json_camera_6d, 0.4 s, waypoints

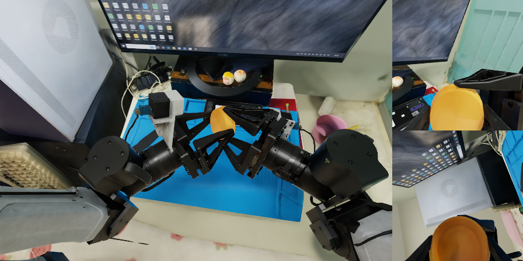R 54 -10 415, -80 -50 34, -18 74 65, 63. L 40 -9 414, 85 -51 14, 44 54 -71, 62. Camera 542, -4 -54 -84
{"right": {"position": [0.054, -0.010, 0.415], "rotation": [0.577, -0.458, 0.677, -0.177, 0.738, 0.651], "gripper": 0.063}, "left": {"position": [0.040, -0.009, 0.414], "rotation": [-0.284, -0.671, -0.684, 0.442, 0.542, -0.715], "gripper": 0.062}}

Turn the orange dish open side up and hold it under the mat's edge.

{"right": {"position": [0.053, -0.007, 0.417], "rotation": [0.562, -0.468, 0.682, -0.165, 0.745, 0.647], "gripper": 0.022}, "left": {"position": [0.039, -0.011, 0.413], "rotation": [-0.284, -0.666, -0.690, 0.452, 0.541, -0.709], "gripper": 0.082}}
